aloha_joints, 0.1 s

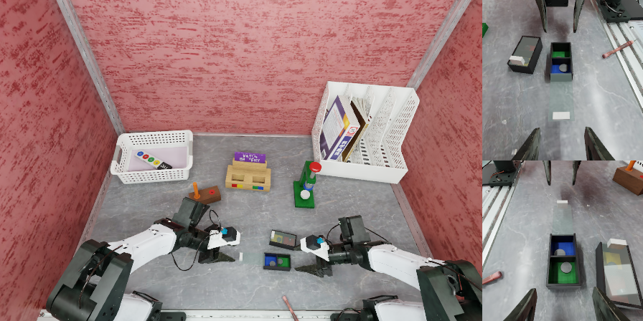R joints 12 75 19 -9 -58 -61, 177 -125 54, 6 86 -50, 100 -7 1, 60. L joints -24 79 32 -16 51 58, 188 82 75, -6 -82 -58, -100 7 0, 45. Camera -128 71 884, 64 -2 -77, 0 -100 2
[-0.422, 1.385, 0.553, -0.285, 0.883, 1.016, 0.48, 0.210, 1.308, 0.331, -0.156, -1.008, -1.065, 0.64]

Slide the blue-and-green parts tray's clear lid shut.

[-0.465, 1.468, 0.565, -0.171, 0.863, 0.955, 0.48, 0.291, 1.415, 0.333, 0.059, -0.969, -0.928, 0.65]
